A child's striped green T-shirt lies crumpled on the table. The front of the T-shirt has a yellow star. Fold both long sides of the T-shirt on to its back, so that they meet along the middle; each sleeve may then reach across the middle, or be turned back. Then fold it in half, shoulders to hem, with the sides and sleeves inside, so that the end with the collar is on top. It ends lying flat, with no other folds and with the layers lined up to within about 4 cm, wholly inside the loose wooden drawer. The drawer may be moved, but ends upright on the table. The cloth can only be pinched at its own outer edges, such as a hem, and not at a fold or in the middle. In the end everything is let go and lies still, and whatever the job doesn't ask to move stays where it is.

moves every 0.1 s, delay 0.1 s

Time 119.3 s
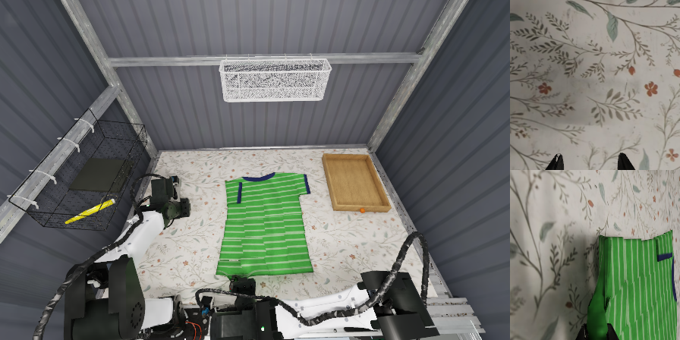C550 R480680288463562569505427568011 L425679352494582557599500510038

R504525485498499494490
R505523488499499493490
R506522489499499493490
R505522489499499493490
R506522489499499493490
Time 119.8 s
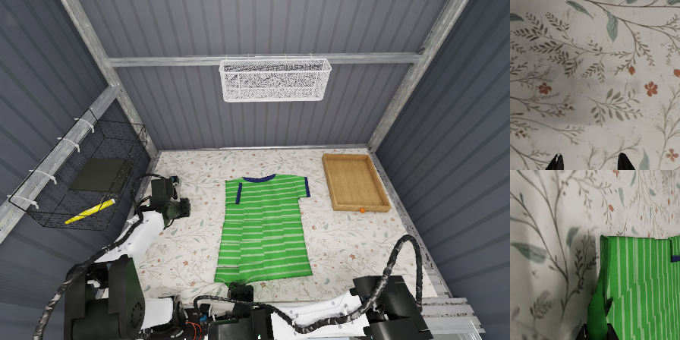C550 R478684285462564567504429570011 L425679352494582557599500510038

R506522489499499493490
R507520491500499493490
R508518493500499493490
R509517494501499493490
R509516495501499493490
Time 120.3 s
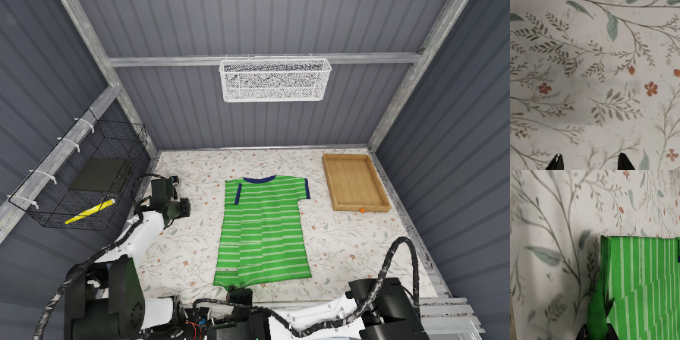C550 R477685283462565566504430571011 L425679352494582557599500510038

R509516495501499493490
R509516495501499493490
R509514496501499493490
R508511499501500494490
R508510500500500495490
